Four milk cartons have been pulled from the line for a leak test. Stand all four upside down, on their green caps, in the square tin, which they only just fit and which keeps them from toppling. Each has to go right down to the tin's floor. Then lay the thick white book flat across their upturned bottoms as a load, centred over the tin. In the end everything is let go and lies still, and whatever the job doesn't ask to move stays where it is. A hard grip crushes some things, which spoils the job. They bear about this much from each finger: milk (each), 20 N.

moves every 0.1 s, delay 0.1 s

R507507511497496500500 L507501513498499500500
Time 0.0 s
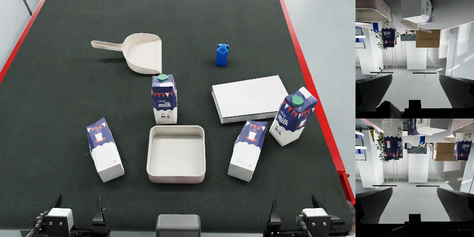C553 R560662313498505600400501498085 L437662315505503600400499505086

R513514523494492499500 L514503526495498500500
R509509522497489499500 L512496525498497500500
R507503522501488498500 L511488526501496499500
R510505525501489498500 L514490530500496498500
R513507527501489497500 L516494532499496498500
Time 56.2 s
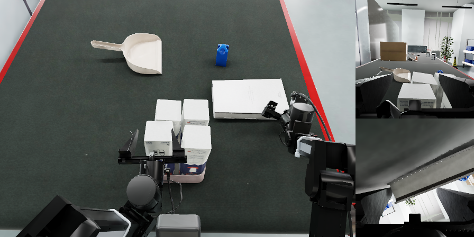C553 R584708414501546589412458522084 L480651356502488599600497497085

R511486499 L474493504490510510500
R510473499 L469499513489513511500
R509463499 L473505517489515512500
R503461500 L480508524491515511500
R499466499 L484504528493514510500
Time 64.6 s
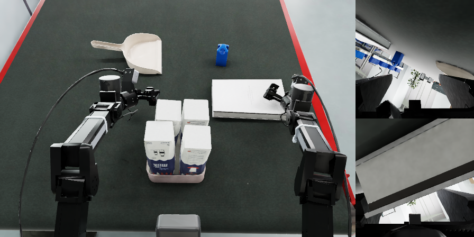C553 R589707432501545589412458522084 L470692424557544570418540542085

R492498501
R483499501
R473498502
R465493503
R461494503
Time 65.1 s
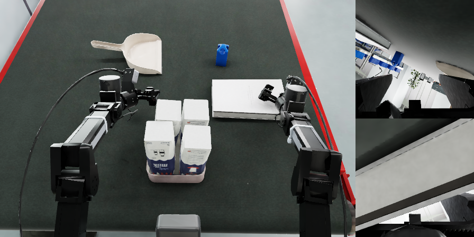C553 R582708433503546589412459524085 L470692424557544570418540542085

R460495502
R459496502
R458496502
R459496502501499502500
R460495503
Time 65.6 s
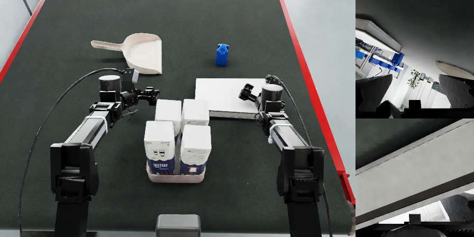C553 R564708434503546589412459524085 L470692424557544570418540542085

R460495503
R460498503500498502500
R460504501499498501500
R461505500498498501500
R461505499498497501500
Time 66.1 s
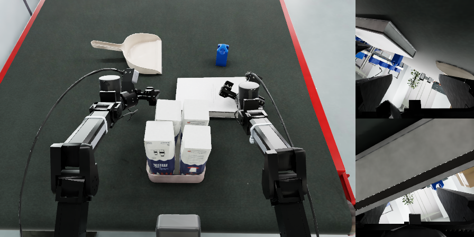C553 R547705435502544590412458522085 L470692424557544570418540542085

R461504498498497501500
R467506496498497501500
R472506495
R491503496499497501500
R506500497499496501500
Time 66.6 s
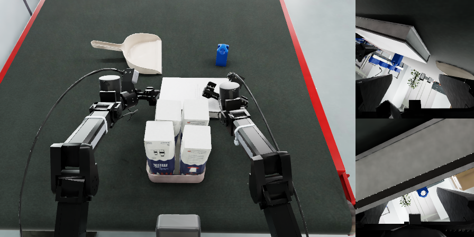C553 R533706434499545590411458519085 L470692424557544570418540542085

R509495494500489500500
R512487492502485499500
R508484491503482499500
R504487489503481499500
R500490487502480498500
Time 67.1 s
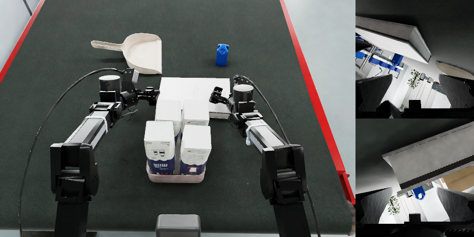C553 R538705430482546587409458503085 L470692424557544570418540542085

R500490487502480498500
R501489488503481499500
R501490489503484499500
R500492491502487499500
R498493495501491499500
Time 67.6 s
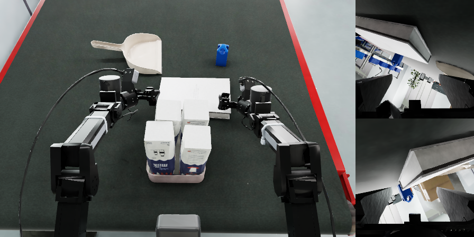C553 R539703425460545580411459479085 L470692424557544570418540542085

R498494494501491500500
R500493493501491500500
R502493492501490500500
R502493492501490499500
R500493495501493499500
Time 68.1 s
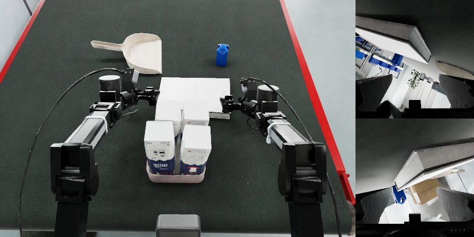C553 R540703422450544574415459467085 L470692424557544570418540542085

R499493498501496500500
R498493499
R499493499
R499494500
R499494500
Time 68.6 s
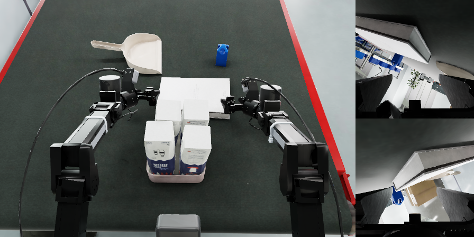C553 R540702421447545572416460464085 L470692424557544570418540542085

R500495500
R500497500
hold
hold
hold
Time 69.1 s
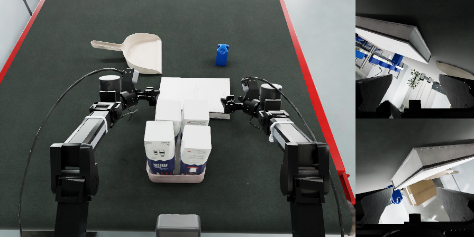C553 R539701421447544572416460463085 L470692424557544570418540542085

R499504499500504500475 L507508501500500500475
R498508498500507500475 L514516502500499500475
R497514500501506500486 L518521503500499500487
R497517502501503500500 L519521503
R493513502 L510521503
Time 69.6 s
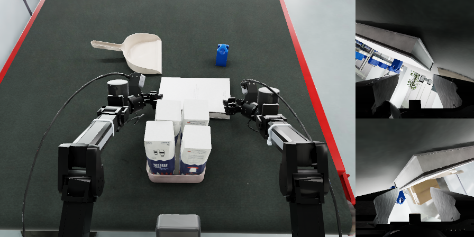C553 R538703421450543576415461466060 L477700424557545569418540541061

R491514501 L504522503
R493509501 L505516503
R497507501 L509509502
R486505497499498502500 L523499496502504498500
R473504494499494504500 L534496490501508496500
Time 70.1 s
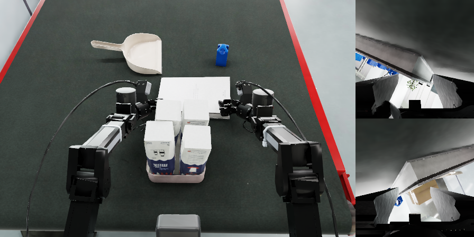C553 R536705421450543575415461466060 L480707424556544570418540541061

R476504494499494503500 L526497491501507497500
R466502490499490504500 L533495486500511495500
R454501485499486506500 L545494480500515494500
R449500483499484507500 L550493478500517493500
R444499481499482507500 L555492475499519493500
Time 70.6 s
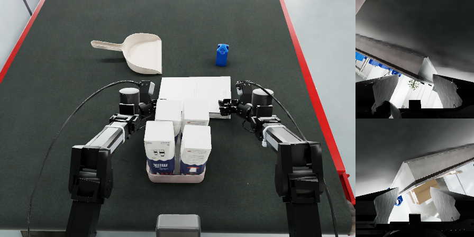C553 R536705421451543576415460466060 L482707424557543570418539542062

R445496481499482507500 L554489475499519493500
R446493481499482507500 L553486475499519493500
R446486481499482507500 L553479475499519492500
R445478481500482507500 L554471475500519492500
R446466481500482507500 L554459475501519492500
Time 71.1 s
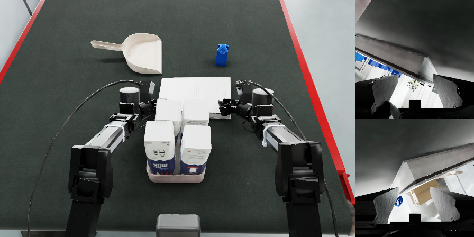C553 R536704421451544575415460467060 L482706424557545569418540541062

R446455482502482507500 L553448477502519492500
R446465483502482507500 L553457478502519492500
R446479484502482507500 L553471478502519492500
R445492482500482507500 L553483476502519492500
R446493482500482507500 L553484476502519492500
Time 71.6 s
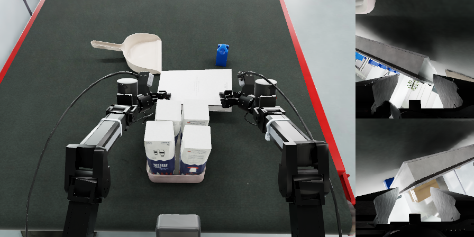C553 R536694421450544575415460467060 L482697424557545569418541540063

R446492483501482507500 L553481477502519492500
R446491483501482507500 L553478479503519492500
R446491483501482507500 L553479479503519492500
R446492483501482507500 L553479479503519492500
R446492483501482507500 L553479479504519492500
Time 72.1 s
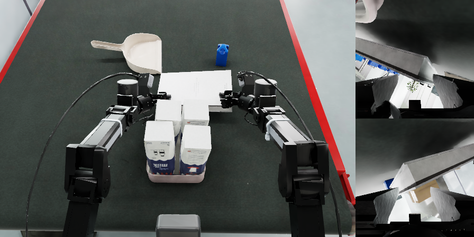C553 R536694421450544575415460467060 L482698423557546568418541540063

R446492483501482507500 L554479479504519492500
R446492483501482507500 L554479479504519492500
R444474482501482507500 L551459478504519492500
R443457481501482507500 L550439478504519492500
R443461482502482507500 L550443478504519492500
R441454482502482508500 L548437479505519492500
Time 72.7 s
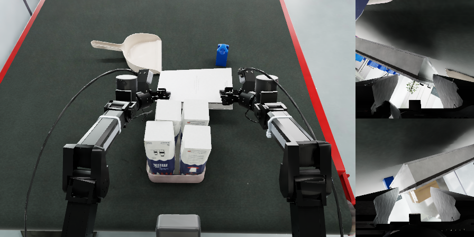C553 R536685421451543576414460467060 L482688423557546568418541540063

R439452479500482507500 L546436476503519492500
R439463479499482507500 L546449476502519492500
R436455477501482508500 L542443475504518491500
R438472477500481508500 L544460474502518491500
R437463475500481507500 L542452472502519492500
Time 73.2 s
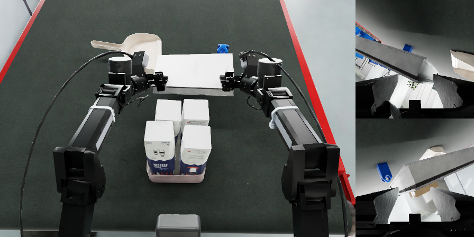C553 R534672420451543576414460467060 L480673423556546569418540540063

R434451472500481507500 L538441468502519492500
R436459473501481507500 L540449470503519491500
R434455472502481508500 L537445469504518491500
R434455467500481508500 L535446463502519491500
R437466469500482507500 L538457465501519491500
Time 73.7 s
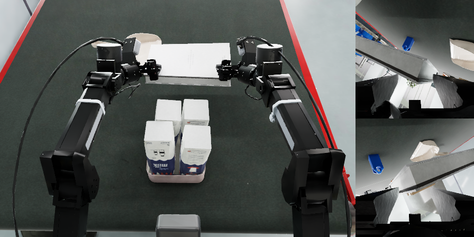C553 R529658417450544574415460466060 L475658419555546570417540538063

R436458467502482507500 L536451465503519491500
R439460457501482507500 L535455452502519491500
R442470461500482507500 L539466456501520491500
R443466458502482508500 L537459455504519490500
R448476451501482508500 L539469448503520491500
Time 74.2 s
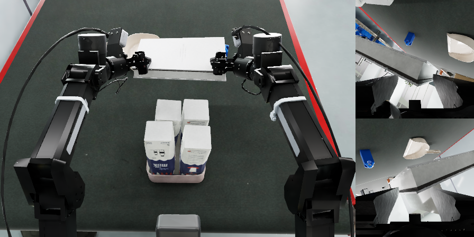C553 R523644407448544573415460465061 L470644409553546571416540536063

R449478445501482507500 L538471442503519491500
R452476451504482507500 L539469448505519490500
R455481451504483508500 L539475448505519490500
R456486448503483508500 L539480445504519491500
R458487451502483507500 L539481448503518491500
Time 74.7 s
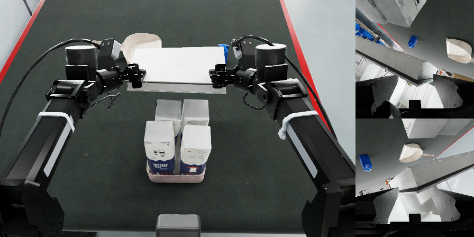C553 R521641391447545572416459464061 L468641393552547571416540535063

R460485452503483507500 L538480449504518490500
R462487449503483507500 L538482447504517491500
R463488451503484507500 L538482449504517491500
R464488452503484507500 L537483449504517491500
R464489450503484508500 L535485448504517492500
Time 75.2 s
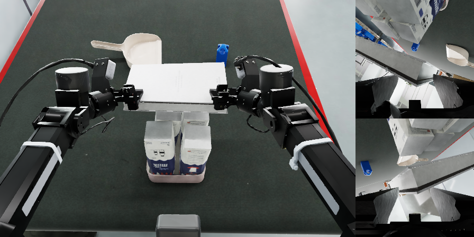C553 R521641373446545571417460462061 L467641374553546572416541536063

R465490452502484508500 L535486450504516492500
R466494455503485508500 L534490453504516492500
R466497458503485507500 L533494457504517492500
R466496465503485507500 L533494464503517492500
R467497476503484508500 L534494475504517492500
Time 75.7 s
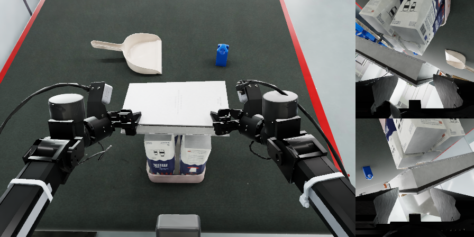C553 R520646359446545571417460462061 L466645360552547572416541535063

R467498482503484508500 L534496481504517491500
R467496484503484508500 L535494483504517492500
R467495485503484508500 L535492484504517492500
R467495485503484508500 L534492484504517492500
R467496485502484508500 L534493484503517492500
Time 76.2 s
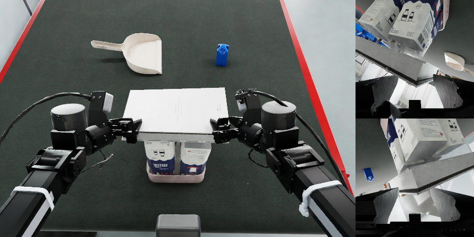C553 R520649359446544572417460462061 L466649359552546572416541535063

R467493485502484508500 L534490484503517492500
R467492485502484508500 L534490484503517492500
R467495484502484508500 L534492483503517492500
R467497484501484508500 L534494482503517492500
R467497484501484507500 L535495482502517492500
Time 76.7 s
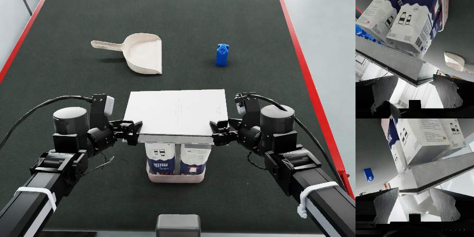C553 R520652359446543572417460462061 L466651359552545573416540536063

R467495483501484507500 L535492482501517492500
R467492483501484508500 L534490482501517492500
R467491484501484508500 L534490481501517492500
R467491484500484507500 L534489481501517492500
R467491483500484507500 L535489481501518492500
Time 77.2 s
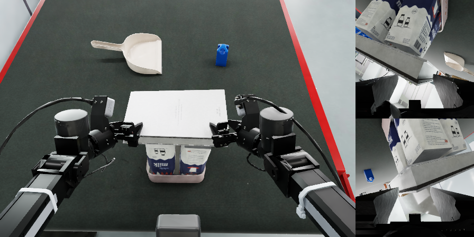C553 R520653359446543572417460462061 L466652360552544573415540536063

R467491483500484507500 L535489481501518492500
R467490483501484508500 L534489481501517492500
R467490483501484508500 L534489481501517492500
R477495489500489505500 L525497487501512494500
R487500494500494503500 L515506492501507497500
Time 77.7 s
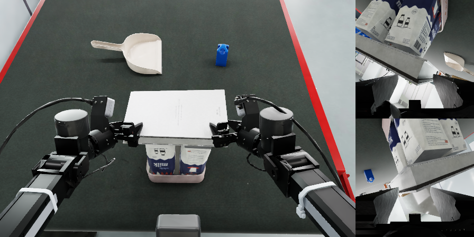C553 R520653359446543572417460462061 L466653360552544573415540536063

R494504498500498502500 L507506496501504499500
R502506502500502500500 L499502500502500500500
R508502501 L493495500
R513498500 L487491499
R520493498 L480487498
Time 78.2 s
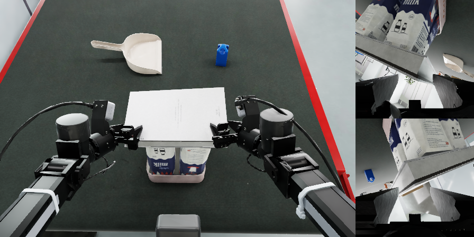C553 R522654359447543573416460462060 L465656360551544573415540535062

R523488497 L478484497
R526486492 L475483492
R524489489 L475485488
R520491489 L479487488
R516494490 L484490489
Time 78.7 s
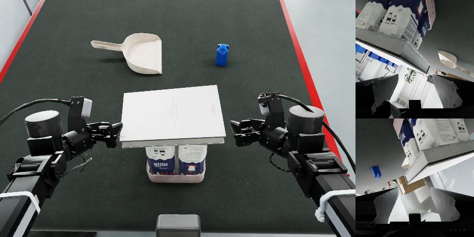C553 R534649356447543573416460463060 L452650357551544574415540535062

R513495491 L487491490
R510495492 L489491491
R508497493 L491491493
R507497494 L493492494
R506498495 L494493494
